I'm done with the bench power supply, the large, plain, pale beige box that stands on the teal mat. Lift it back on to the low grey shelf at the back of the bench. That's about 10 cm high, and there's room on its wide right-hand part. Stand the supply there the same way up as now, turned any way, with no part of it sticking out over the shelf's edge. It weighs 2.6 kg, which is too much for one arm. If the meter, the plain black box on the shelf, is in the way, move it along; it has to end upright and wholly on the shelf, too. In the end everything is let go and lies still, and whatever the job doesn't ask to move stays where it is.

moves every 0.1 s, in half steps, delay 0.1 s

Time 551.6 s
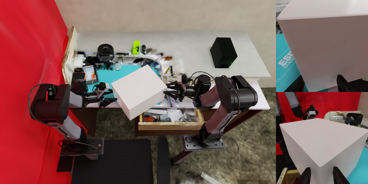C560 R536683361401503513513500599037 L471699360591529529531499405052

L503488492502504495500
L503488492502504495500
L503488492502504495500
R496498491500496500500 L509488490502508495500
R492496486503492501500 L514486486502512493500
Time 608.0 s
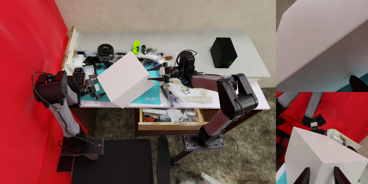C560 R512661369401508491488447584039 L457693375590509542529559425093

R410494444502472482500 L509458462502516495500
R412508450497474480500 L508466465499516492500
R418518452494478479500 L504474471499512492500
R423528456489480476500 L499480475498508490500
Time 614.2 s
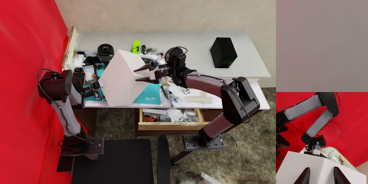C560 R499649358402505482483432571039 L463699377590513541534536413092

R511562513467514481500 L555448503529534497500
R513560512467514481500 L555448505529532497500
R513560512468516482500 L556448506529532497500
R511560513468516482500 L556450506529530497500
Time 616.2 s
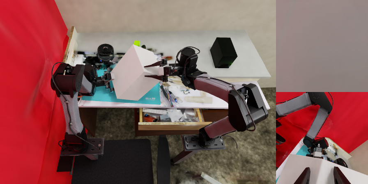C560 R510648364400505496494436577039 L480699388597513523517537409092

R518554519470516488500 L549450516519516495500
R513554518472516487500 L544450513519514495500
R511556517472514487500 L539450513518512497500
R508552514473512487500 L530452512518510497500
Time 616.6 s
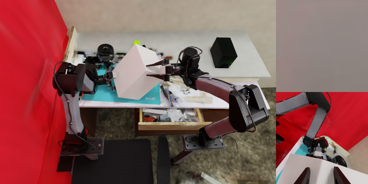C560 R512648365400505498496437578039 L482699390597512521515537409092

R505548513476512488500 L523456510516508498500
R504544511479510489500 L515462511516504498500
R506540510481510490500 L511466513515502499500
R506538510481510490500 L509468514513502499500
R505534509482510492500 L508472514511500500500
R507532508485508493500 L504478516511498500500
R507530508485508493500 L502480516509498501500
R508526503487506494500 L498484518507496502500
R509522501487504494500 L496488517505496502500
R509522501487504494500 L496488517505496502500
R509522501487504494500 L496488517505496502500
R509522501487504494500 L496488517507496502500
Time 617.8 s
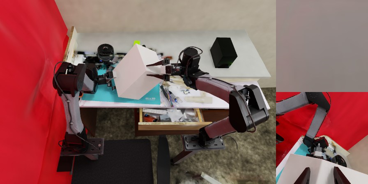C560 R512648365400505499496437578039 L482699390597513521515537408092

R509522501487504494500 L496488517507496502500
R506522500488504496500 L496488517507494502500
R504522500488504496500 L496488517507494502500
R504522500488502496500 L496490517507494502500
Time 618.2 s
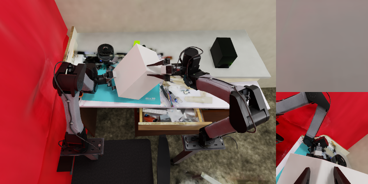C560 R512649365400505500497437578039 L482699390597512520515537408092

R504522500488502496500 L496490517507494502500
R504522499488502496500 L496490517507494502500
R504522500487502494500 L496490517507494502500
R504522500487502494500 L496490517507494502500
R504522500488502496500 L496490517507494502500
R504522500488502496500 L495490515507494502500
R504522500487502494500 L497490514505494502500
R503522501487502494500 L497490514505496502500
R503522501488502496500 L497490514505496502500
R503522501488502496500 L497490514505496502500
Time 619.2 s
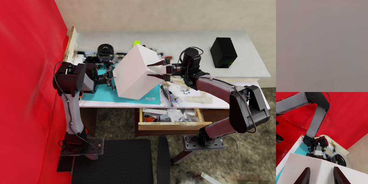C560 R513649365400505500497437578039 L482699391597513521515536408092

R503522501490502495500 L498490511507496502500
R503522501487502494500 L498490511507496502500
R502522499487502494500 L497490510507496502500
R502522499488502496500 L497490510507496502500
R502520499490502495500 L497490510507496502500
R502522499487502494500 L497490510507496502500
R502522499488502496500 L497490510507496502500
R502520499488502496500 L497490510507496502500
R502522499488502496500 L499490509507496502500
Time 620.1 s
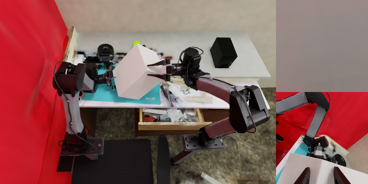C560 R513649365400505500497437578039 L482699391597513521515537408092

R502522499487502494500 L500490506
R502522499487502494500 L500492504
R502520499490502495500 L499492503
R502520499490502495500 L501492502
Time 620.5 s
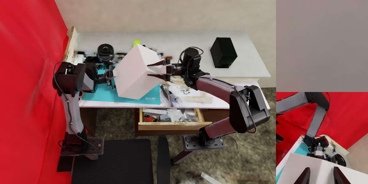C560 R513649365400505500497437578038 L481699392596513523516538409092

R502520499488502496500 L501492502
R502520499488502496500 L501492502
R502520499488502496500 L500492500
R502520499490502495500 L500492500
R502522499488502496500 L500492500
R502520499490502495500 L500492500
R502520499490502495500 L500492500
R503526497495498491500 L503488497508502499500
R507532495499496485500 L508482493515504501500
R510538494500496483500 L508478488519506499500
R510546494499496481500 L511476485520508501500
R515550494498498484500 L513472484519508499500
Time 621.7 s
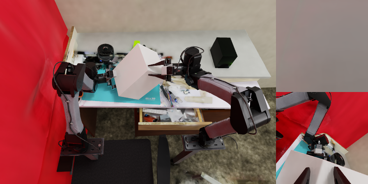C560 R514649365400508501496433575039 L481698392596513524516543411092

R518552497496500484500 L516470485519508499500
R521554498492502486500 L518470487515508499500
R522554500491504486500 L521468488514510497500
R523554498488504490500 L527470486512512498500
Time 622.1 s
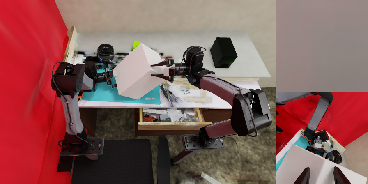C560 R518650366401510503495430571039 L481696393596513525516548414092

R521554494486504490500 L533472485512514498500
R520556490484502491500 L537472486509516496500
R520556490482502492500 L541474484509518496500
R519554488483500494500 L545474483509518496500
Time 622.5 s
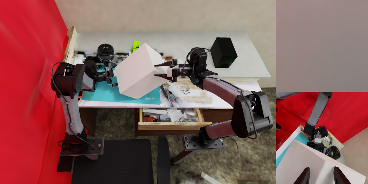C560 R522652368401511507498429571039 L482694394596512526516551415092

R516554485481500495500 L549474481509518496500
R513552484483498494500 L552476478507520497500
R509548484483496496500 L553478477507520497500
R508546482483496496500 L556478474506522498500
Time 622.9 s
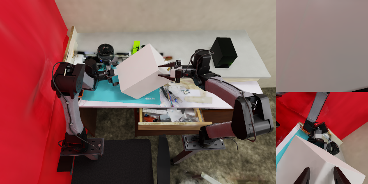C560 R527654368401511511500430571039 L483693395596512525516552416092

R506542483486494497500 L560480471505524496500
R504540481487494499500 L561482470505524496500
R504538481487494499500 L564482467505524496500
R508538482487494499500 L567482468505526496500
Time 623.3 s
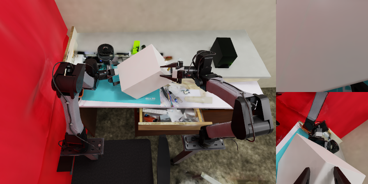C560 R529655368401510512501429571039 L483692395596512525515553416092

R509540484485496499500 L567482468503526497500
R510540488484498498500 L565484469503526497500
R511540489484498498500 L565486469503524497500
R508538493484500498500 L563488468503524497500
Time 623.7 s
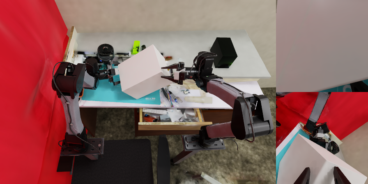C560 R530656367401509510500429570039 L484692395596512524514553416092

R506536493483500496500 L561490468501522497500
R506534498483502496500 L557492470501522497500
R506534500483504496500 L553494471499520498500
R510532503483506496500 L548498473497518499500
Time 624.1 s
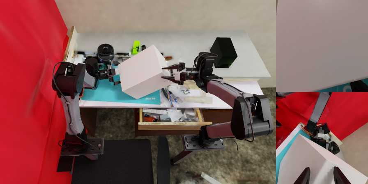C560 R530656367401509509500429570039 L484692395597512523514553416092

R514532508483508496500 L541502474495516498500
R515530511485510495500 L536508476493514498500
R515526516488512496500 L532512477491514499500
R516520520492512497500 L526518479489512500500
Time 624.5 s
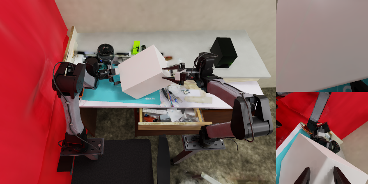C560 R531657367401509510501430571039 L484692395597512523514553416092

R517514523494514496500 L522522479487510501500
R514506520495516498500 L511520483485506499500
R512498519493516498500 L499518487485504499500
R513500518491516499500 L495516487480502499500
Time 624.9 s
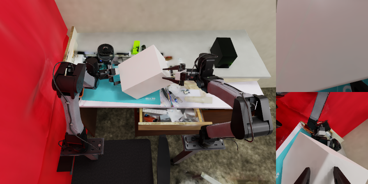C560 R532658367401510512502433574038 L484692395597512523514552416092

R515500516492514501500 L492512486478502498500
R517498517490512502500 L489506483475500497500
R519496516487510505500 L489504476471500496500
R519494516486508508500 L489500470468502495500
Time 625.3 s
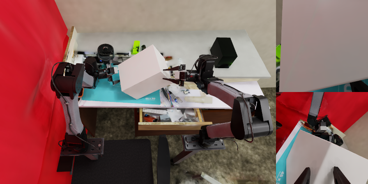C560 R533660368402512516506440580038 L482690396596512526516550415092

R519498516482506509500 L489500466464502495500
R515494516492504507500 L495508465466504494500
R513492517492504507500 L499512464466508494500
R512494519494504507500 L501516463466510494500
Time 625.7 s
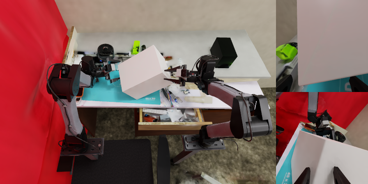C560 R534662369402511516509450586038 L479687396595512528520545413092

R513496518492504507500 L500512461468510495500
R512498519492504507500 L500510460468512495500
R514500520492504507500 L501510459470514494500
R512498519498504505500 L506514459472514494500
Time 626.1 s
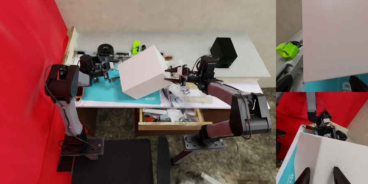C560 R535663369402509515510458590038 L478685396595513528521540411092

R510498520499504503500 L508514460474514495500
R507496519501504502500 L511514462476514494500
R507496519 L512514463476514494500
R507496519503506501500 L512516463479514495500
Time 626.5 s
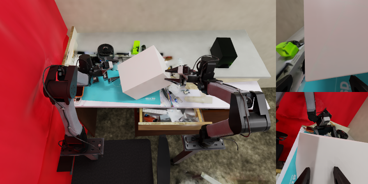C560 R536663369401508514510462592038 L477684395595513528521538410092

R507494519504506500500 L512516463479514495500
R507494519506506500500 L512516465481514495500
R506494517507504502500 L512516465483514494500
R506494517507504502500 L512516465483514494500
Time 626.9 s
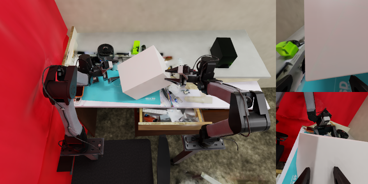C560 R536663369401508514511463592038 L477684395595514527521537409092

R506494517509506501500 L512516465483514494500
R506494517508506499500 L515516466483514494500
R506494517508506499500 L515516466483514494500
R506494517508504499500 L514516465483514494500
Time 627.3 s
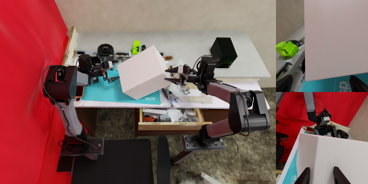C560 R536663369401508514511463592038 L477684395595514527521537409092

R506494517508504499500 L514518465483514494500
R506494517508506499500 L514516465483514494500
R506494517508506499500 L513516467483514494500
R507506512511502496500 L516508464476518483500
R509516507514500492500 L518500463470520473500
R508516505516498492500 L524490457471526470500
R506512504518498491500 L532490449474532471500
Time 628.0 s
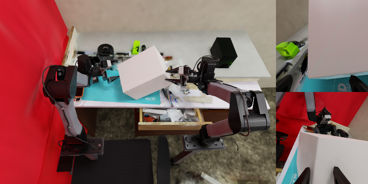C560 R537665369401508514510461591038 L476682394596507525522530407092

R503504507516498492500 L531490452480528480500
R501502508512498493500 L533486453485526484500
R504502509509500495500 L540486453490526491500
R505500513507504497500 L549490455492524495500
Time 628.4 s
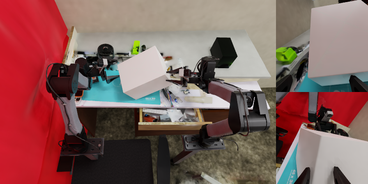C560 R538666369401510514508455589038 L475678392598500518518526405092

R508500516506506498500 L557492459489524498500
R511500517504508499500 L561492464487522499500
R513500518503510497500 L561494468484520502500
R500500500500500500500 L500500500500500500500
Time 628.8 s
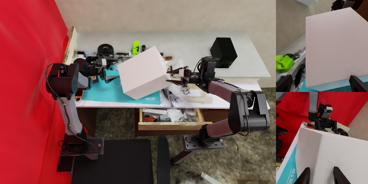C560 R538666369402511515508456589038 L476674389599499513513530406092

R500500500500500500500 L500500500500500500500
L484526508494494500500
R503496503 L485540506483496500500
R504494505 L494542502481498501500
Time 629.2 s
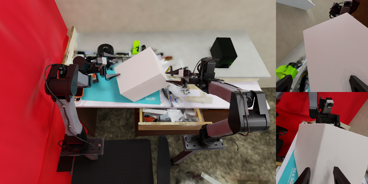C560 R538667369402511515509457590038 L478669389599498512512538408092

R504494505 L496542501481498501500
R501494504 L496544501478498500500
R501494504 L496544501478498500500
R501494504 L496544501478498500500
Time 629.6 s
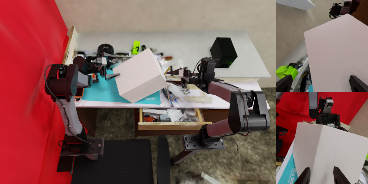C560 R538667369402511515509457590038 L478668389599497512512539409092

R501494504 L495546504477498500500
R501494504 L495546504477498500500
R501494504 L495546504477498500500
R504492505 L498522501487500501500
R504492505 L501498497500500500500
R503490503503502501500 L496488495
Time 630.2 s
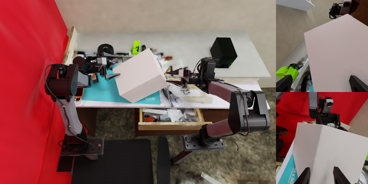C560 R538667369402512515509457590038 L478667388599497511512542410092

R503490503 L490488495
R505488502505504502500 L479508495485500501500
R505486502506504504500 L469528497479500502500
R505482502510504503500 L453550494472496504500
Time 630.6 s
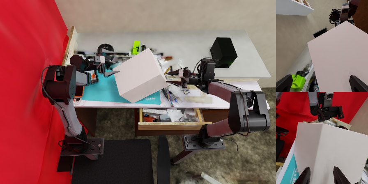C560 R538669368402512515510462592038 L476660387599496511512549414092

R505472507514504503500 L441564492465492509500
R505470507516504502500 L437590488460488513500
R505470507516504502500 L440612484456488515500
R505472507516502502500 L460620485455492511500
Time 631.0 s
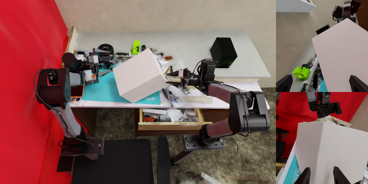C560 R538669368402511516511463592038 L467659387598500518515552416092

R505472507518502502500 L481652477449492511500
R505474507518502502500 L494664468449488513500
R505474507518502502500 L502650465454488513500
R505474507517502500500 L518640468459490511500
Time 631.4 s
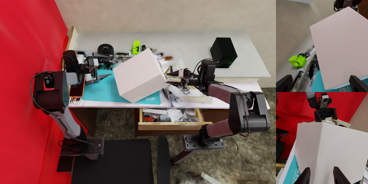C560 R538668368402511516511463592038 L465671388597507523518543412092

R505474507517502500500 L532632471462494508500
R505476507515502501500 L542614475465498505500
R504476505515502501500 L542598482471500503500
R504476505515502501500 L531578486470498501500
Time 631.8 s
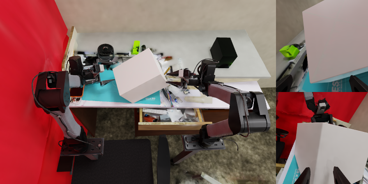C560 R538668368402511517511463592038 L470680387596512525518541411092

R504476505515502501500 L522568485471498498500
R504476505515502501500 L521560483471500498500
R504476505515500501500 L523558483473502497500
R504478505515500501500 L533550479476506499500
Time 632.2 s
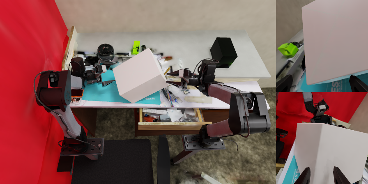C560 R538668368402511517512462592038 L470681387595513528521539411092

R504482505513500501500 L542542475480510499500
R505482507513500501500 L545536477484512498500
R505482507513500501500 L545530477487514499500
R504482505513500501500 L544522481490514497500
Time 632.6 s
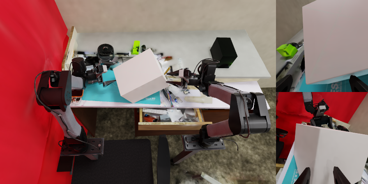C560 R538667368402511517512462592038 L473680386596512526519540410092

R504482505513500501500 L541516484493512498500
R504482505513500501500 L543510488495512498500
R504482505511500502500 L546504491499514498500
R504482505511500500500 L550506490499516498500
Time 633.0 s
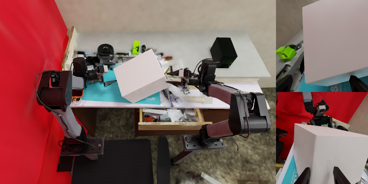C560 R538667368402511517512461591038 L473680386596512525519540411092

R504484505511500500500 L552510491497516497500
R504484505511500500500 L558512489495518498500
R504484505511500500500 L563516486495520498500
R504482505511500500500 L567518485495522498500
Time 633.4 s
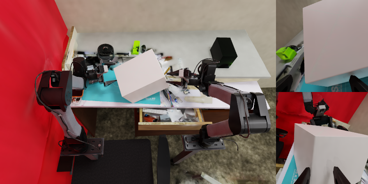C560 R538667368402511517512461591038 L473680386596511525519541411092

R504482505511500500500 L572518486495524498500
R504482505511500500500 L574516487496524500500
R504482505511500500500 L579514487497524499500
R505482507511500502500 L581512488500524500500
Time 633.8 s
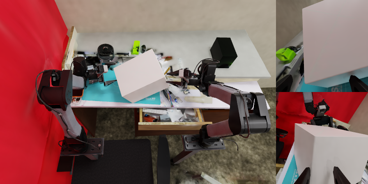C560 R538668368402511517511462592038 L473679387597510523517542411092

R505480507513502501500 L584512485500526500500
R505480507513502501500 L589510485500526500500
R505482509515502501500 L592510484500526500500
R504482509515502501500 L595512481500526500500
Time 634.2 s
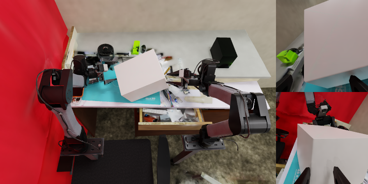C560 R538668367402510516511463592038 L473678389597510523516545412092

R500500500500500500500 L500500500500500500500
L500500500500500500500
L499504492
L501510491
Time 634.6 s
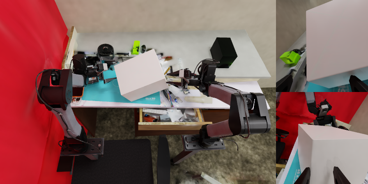C560 R538668367402510516511463592038 L473677389597509524517547413092

L503514490496504500500
L505518490493504498500
L505520490491504499500
L505520490491504499500
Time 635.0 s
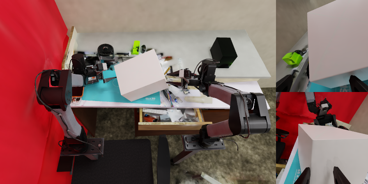C560 R538668367402510516511463592038 L473676389597509524517548414092

L505520490491504499500
L505520490491504499500
R502498499 L505524492491504499500
R503498497 L504528494491504499500
R505498496 L502534499491504499500
R504498494 L501542504491504499500
R504500494 L499550509491504499500
R502502495 L498560511489504500500
